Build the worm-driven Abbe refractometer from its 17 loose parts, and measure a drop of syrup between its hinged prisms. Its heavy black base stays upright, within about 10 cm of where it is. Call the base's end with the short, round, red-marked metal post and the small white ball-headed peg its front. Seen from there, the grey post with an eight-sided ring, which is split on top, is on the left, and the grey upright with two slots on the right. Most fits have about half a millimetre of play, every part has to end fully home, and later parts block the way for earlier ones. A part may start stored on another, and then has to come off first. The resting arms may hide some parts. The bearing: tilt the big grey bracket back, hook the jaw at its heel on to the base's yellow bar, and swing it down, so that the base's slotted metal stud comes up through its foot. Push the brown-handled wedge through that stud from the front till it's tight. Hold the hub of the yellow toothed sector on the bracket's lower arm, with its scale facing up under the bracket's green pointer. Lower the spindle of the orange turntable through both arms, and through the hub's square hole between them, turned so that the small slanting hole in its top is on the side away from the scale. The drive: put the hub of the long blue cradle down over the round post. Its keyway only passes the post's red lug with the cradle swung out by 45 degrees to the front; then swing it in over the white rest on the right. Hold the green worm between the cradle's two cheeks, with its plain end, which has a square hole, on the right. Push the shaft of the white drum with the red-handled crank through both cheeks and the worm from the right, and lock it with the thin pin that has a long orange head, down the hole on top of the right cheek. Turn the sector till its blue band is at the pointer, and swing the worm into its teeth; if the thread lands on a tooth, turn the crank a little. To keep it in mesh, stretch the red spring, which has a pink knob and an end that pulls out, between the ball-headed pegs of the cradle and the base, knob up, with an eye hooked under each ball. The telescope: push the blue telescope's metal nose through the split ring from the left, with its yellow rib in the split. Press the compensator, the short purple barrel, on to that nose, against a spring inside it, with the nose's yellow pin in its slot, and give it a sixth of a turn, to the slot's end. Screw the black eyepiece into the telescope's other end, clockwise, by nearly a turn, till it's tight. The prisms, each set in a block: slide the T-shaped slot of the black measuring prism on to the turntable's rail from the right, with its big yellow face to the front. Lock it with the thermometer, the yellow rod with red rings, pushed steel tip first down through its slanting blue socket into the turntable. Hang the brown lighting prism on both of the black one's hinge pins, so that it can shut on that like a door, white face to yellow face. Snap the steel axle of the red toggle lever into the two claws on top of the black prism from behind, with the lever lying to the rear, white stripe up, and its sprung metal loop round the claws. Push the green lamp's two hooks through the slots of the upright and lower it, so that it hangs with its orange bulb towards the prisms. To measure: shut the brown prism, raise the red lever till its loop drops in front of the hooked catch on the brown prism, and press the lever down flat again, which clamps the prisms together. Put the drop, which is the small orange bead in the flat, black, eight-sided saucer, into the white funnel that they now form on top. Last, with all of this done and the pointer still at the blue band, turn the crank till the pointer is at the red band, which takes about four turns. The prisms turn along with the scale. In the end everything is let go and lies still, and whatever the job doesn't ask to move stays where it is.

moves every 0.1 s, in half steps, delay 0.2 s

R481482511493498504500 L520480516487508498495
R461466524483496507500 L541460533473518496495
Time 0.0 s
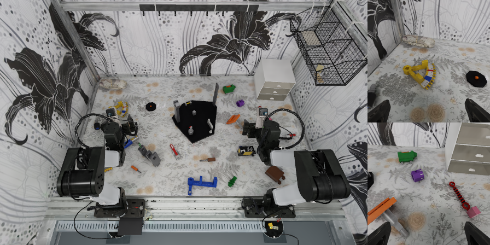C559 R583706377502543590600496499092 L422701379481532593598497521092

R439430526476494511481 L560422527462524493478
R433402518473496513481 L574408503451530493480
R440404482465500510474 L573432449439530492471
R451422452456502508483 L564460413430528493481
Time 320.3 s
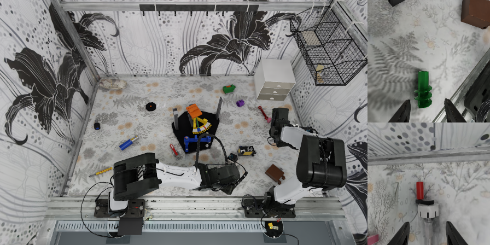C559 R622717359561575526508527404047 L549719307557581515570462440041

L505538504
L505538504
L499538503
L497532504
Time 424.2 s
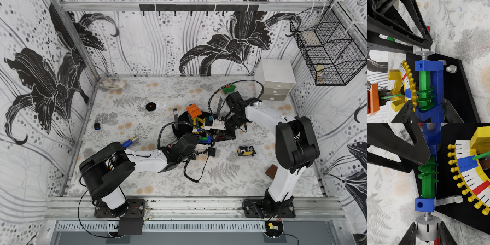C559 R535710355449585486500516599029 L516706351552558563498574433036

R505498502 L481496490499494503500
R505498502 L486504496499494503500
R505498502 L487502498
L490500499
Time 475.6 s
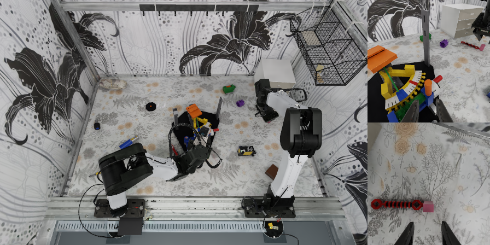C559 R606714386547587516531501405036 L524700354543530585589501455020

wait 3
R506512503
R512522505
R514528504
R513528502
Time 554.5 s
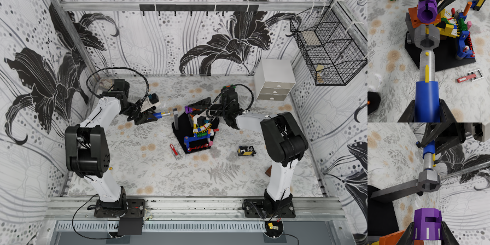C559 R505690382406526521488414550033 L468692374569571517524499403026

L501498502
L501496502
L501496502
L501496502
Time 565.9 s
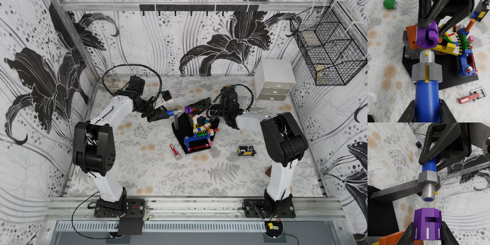C559 R504690382406526521487414550033 L480692377570570516524498403026

R500498504 L504500503
R501498506 L504500503
R501498506
R501498506
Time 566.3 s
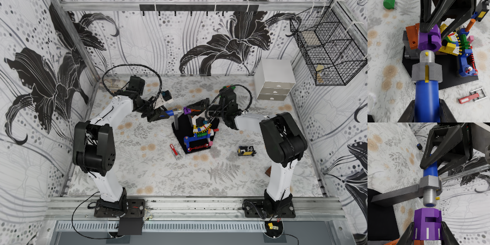C559 R503690381406526520487414550033 L480692377570570516524498403026

R501498506 L504500503
R501498506
R501498506 L504500503
R502498504
R502498504 L504500503
R502498504 L504500503
L504500503
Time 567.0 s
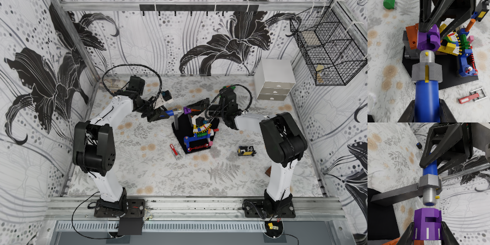C559 R503690382406526521488414550033 L480692377570570516524498403026

L504500503
L504500503
L504500503
R496498502500502500490 L504500503
R491498500 L504500503
R491498500 L504500503
R492498498
R495498498 L504500503
R495498498 L504500503
R495498498 L504500503
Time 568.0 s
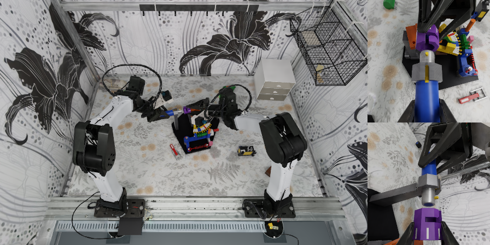C559 R503690382406526522488414550033 L480692377570570516524498403026

R495498498 L504500503
R495498498
R495498498 L504500503
R495498498 L504500503
hold
L504500503
L504500503
L504500503
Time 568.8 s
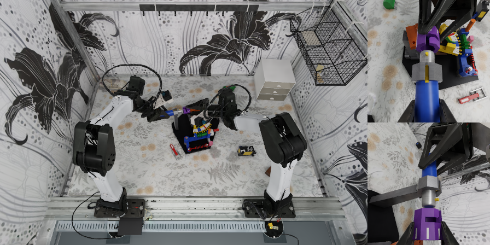C559 R502690381406526522488414550033 L480692377570570516524498403026

L504500503
L504500503
R496498500 L504500503
R490498499 L504500503
R491498500 L504500503
R494498501 L504500503
hold
L504500503
L504500503
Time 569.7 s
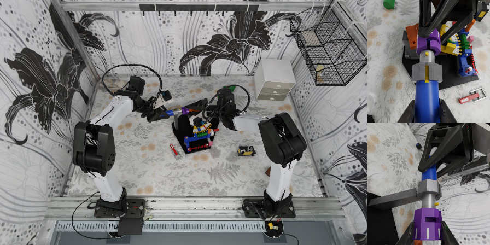C559 R501690381406526522488414550033 L480692377570570516524498403026

L504500503
L504500503
L504500503
L504500503
L504500503
L504500503
L504500503
R501504502 L504500503
L504500503
hold
R502504499 L504500503
R502504499 L504500503
R502504499 L504500503
R502504499 L504500503
R502504499 L504500503
R502504499 L504500503
R502504499 L504500503
R502504499 L504500503
R502504499
R502504499 L504500503
R502504499 L504500503
R502504499 L504500503
R502504499 L504500503
R502504499 L504500503
R502504499 L504500503
R499504498 L504500503
R499504498 L504500503
R499504498 L504500503
R502504499 L504500503
R502504499
R502504499 L504500503
R500504500 L504500503
R500504500 L504500503
R499504498 L504500503
R499504498 L504500503
R500504500
R500504500
L504500503
hold
R500504500 L504500503
L504500503
R500504500 L504500503
L504500503
L504500503
L504500503
L504500503
L504500503
L504500503
L504500503
L504500503
L504500503
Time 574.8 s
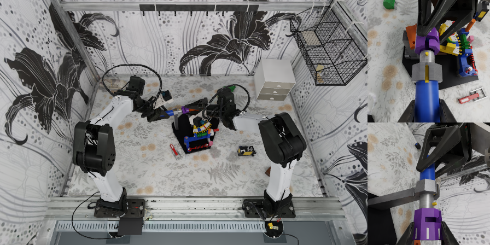C559 R501690381406526522488414550033 L480692377570570516524498403026

L504500503
L504500503
L504500503
L504500503
L504500503
L504500503
L504500503
L504500503
L504500503
L504500503
L504500503
L504500503
L504500503
L504500503
R499500498 L504500503
R496500497 L504500503
R496502497 L504500503
R494502497500502500490 L504500503
R494502497 L504500503
R491502496 L504500503
R491502496 L504500503
R494502497 L504500503
R495500498 L504500503
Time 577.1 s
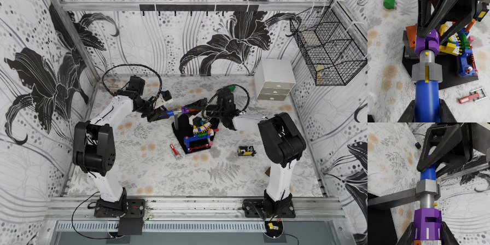C559 R500690381406526522488414550033 L480692377570570516524498403026

R496500497 L504500503
R496500497 L504500503
R496500497 L504500503
R496502497 L504500503
R496500497 L504500503
R496500497 L504500503
R496500497 L504500503
R496500497 L504500503
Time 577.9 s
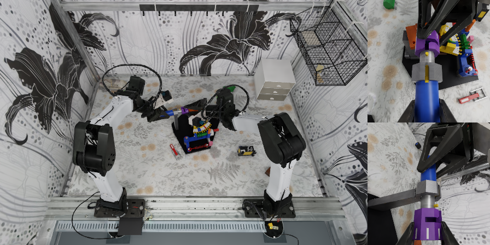C559 R500690381406526522488414550033 L480692377570570516524498403026

R496500497 L504500503
L504500503
L504500503
L504500503
hold
R496500500 L504500503
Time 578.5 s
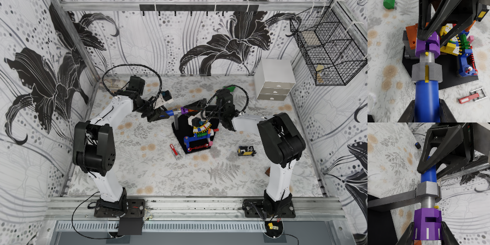C559 R500690381406526523488414550033 L480692377570570516524498403026

R493500499 L504500503
R487500498 L504500503
R486500499 L504500503
R490500499 L504500503
R493500499 L504500503
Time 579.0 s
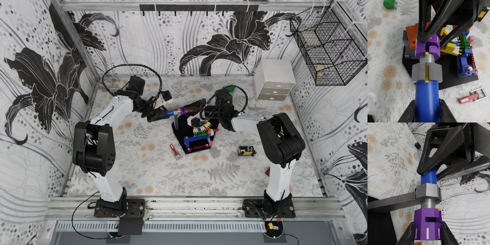C559 R498690381406526523488414550033 L480692377570570516524498403026

R496500500 L504500503
L504500503
L504500503
hold
L504500503
hold
L504500503
hold
L504500503
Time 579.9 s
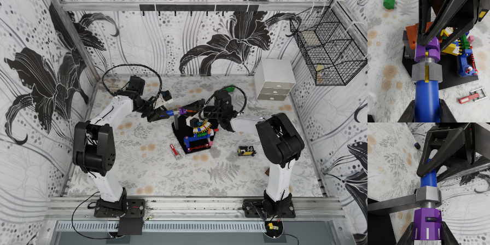C559 R497690380406526523489414549033 L480692377570570516524498403026

L504500503
L504500503
L504500503
L504500503
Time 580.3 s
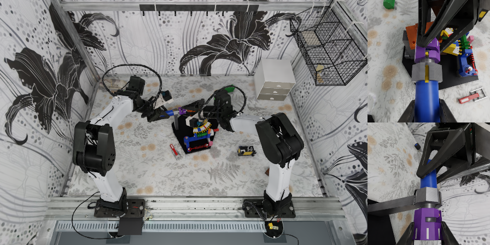C559 R497690380406526523488414550033 L480692377570570516524498403026

R496500500 L504500503
R490500499
R490500499 L504500503
R487498498 L504500503
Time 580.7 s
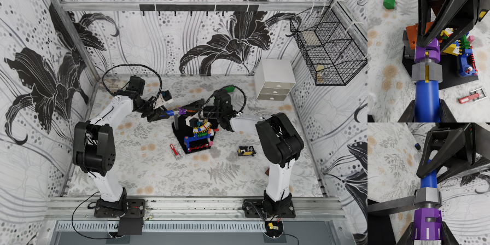C559 R497690380406526522488414550033 L480692377570570516524498403026

R485498497 L504500503
R485498497 L504500503
R487498498 L504500503
R487500498 L504500503
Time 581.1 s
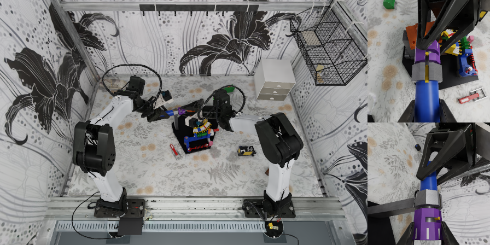C559 R496690380406526522488414550033 L480692377570570516524498403026

R487498498
R487498498 L504500503
R487498498 L504500503
R487498498 L504500503
R489500497 L504500503
R490500499 L504500503
R493500499 L504500503
R493498499 L504500503
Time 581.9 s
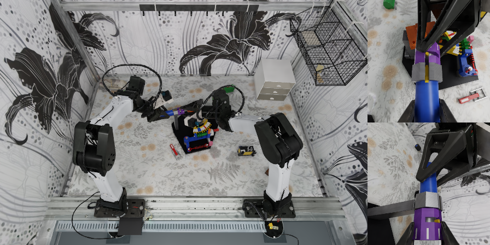C559 R496690380406526522488414550033 L480692377570570516524498403026

R494498497 L504500503
R494498497 L504500503
R494498497 L504500503
R494498497
R494498497
R494500497
R495500498 L504500503
R495498498 L504500503
R496498500489500497490 L504500503
R498500501478502494490 L504500503
R498500501467502490490 L504500503
R498500501462502489490
R500500500459502488490 L504500503
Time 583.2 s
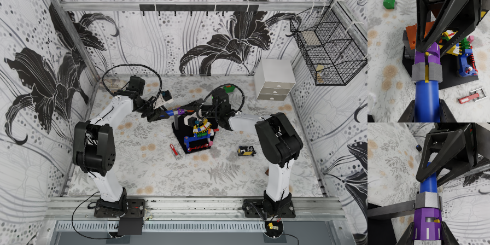C559 R496690380406529519486419556033 L480692377570570516524498403026

R500500500459504488490
R501500502458502489490 L504500503
R501500502459502491490 L504500503
R501500502459502491490 L504500503
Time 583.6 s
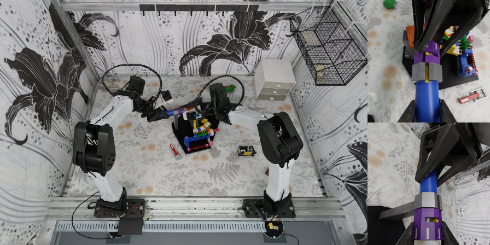C559 R496690380409539513482433572033 L480692377570570516524498403026

R502502504461502491490 L504500503
R502502504461502491490 L504500503
R500500504461500491490 L504500503
R502500504461500491490 L504500503
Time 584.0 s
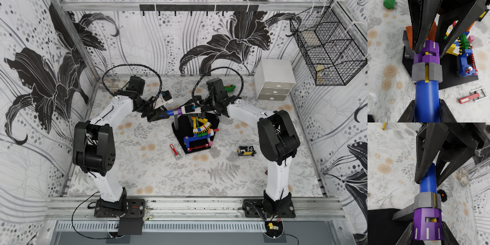C559 R496690380411546505479451585033 L480692377570570516524498403026

R501502502461500491490 L504500503
R502502504462502493490
R502502504460502494490 L504500503
R502502504460502494490 L504500503
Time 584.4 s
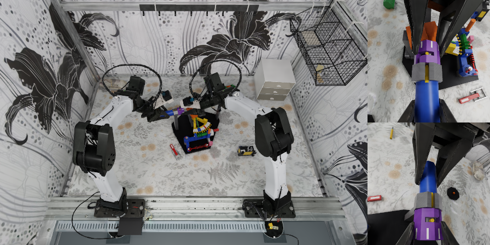C559 R496690380414551495477472593033 L480692377570570516524498403026

R501502502460500494490 L504500503
R501500502460500494490 L504500503
R502502504460500494490 L504500503
R502502504460502494490 L504500503
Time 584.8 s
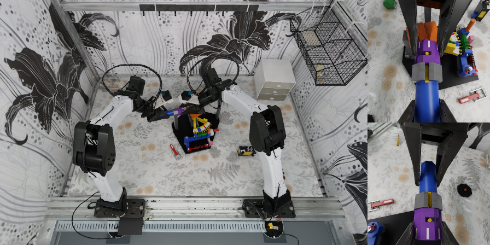C559 R496690380417554484477493597033 L480692377570570516524498403026

R501500502461502496490 L504500503
R501500502472502499490
R502500504480504502490 L504500503
R500500504484504504490 L504500503
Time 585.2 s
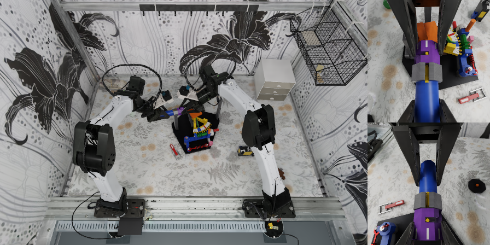C559 R496690380421555475475509597033 L480692377570570516525497403026

R500500504485504506490 L504500503
R500500504485506506490 L504500503
R500500504488506507490 L504500503
R500500504488506507490 L504500503
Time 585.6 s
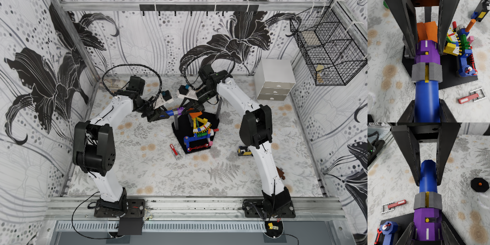C559 R496690380421556474475510596033 L480692377570570516525497403026

R500500504488506507490 L504500503
R500500504488506507490 L504500503
R500500504488506507490 L504500503
R500500504488506507490
R500500504488506507490 L504500503
R500500504488506507490 L504500503
R500500504488506507490 L504500503
R500500504488506507490 L504500503
R499500503493502504518 L504500503
R500500500500500500518 L504500503
R501500502500500500516 L504500503
R505500502
R525490512 L504500503
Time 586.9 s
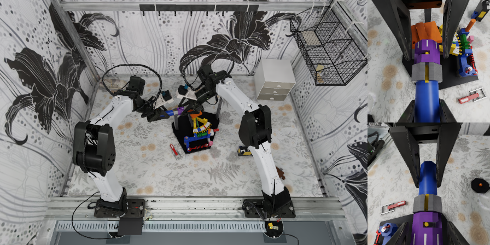C559 R494690379422556473474510596049 L480692377570570516524498403026

R537486518 L504500503
R544484517
R542488511495504503500
R550486512494504501500
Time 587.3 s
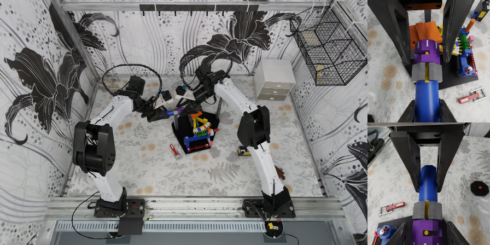C559 R493689380422557474474508596049 L480692377570570516524498403026

R555480513494502501500 L504500503
R549480510495502503500
R540488506495502503500
R532498496489502501500
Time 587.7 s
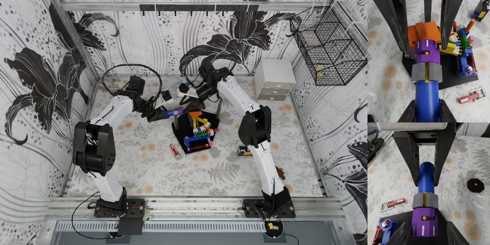C559 R497686383421557476475506597049 L480692377570570516524498403026

R527498495489502501500
R526496497492502502500 L504500503
R524496498492502502500
R525496500492502502500 L504500503
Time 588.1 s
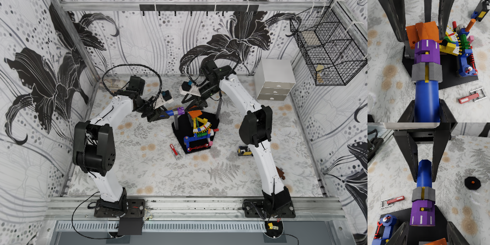C559 R499686383422557476475507597049 L480692377570570516524498403026

R525496500493502504500 L504500503
R525496500493502504500 L504500503
R523496501495502503500
R522496499495502503500 L504500503
